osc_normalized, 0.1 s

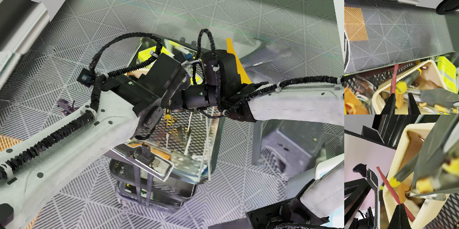R 353 -39 102, 33 82 -46, 23 -55 -81, 0. L 356 42 136, 65 12 -75, 63 -63 45, 17. Camera 49 76 639, 42 -24 -88, -27 -95 13

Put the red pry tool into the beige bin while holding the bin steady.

[0.000, 0.000, 0.000, 0.000, 0.000, 0.000, 1.00, -0.010, 0.004, 0.009, 0.048, 0.015, -0.095, 0.52]
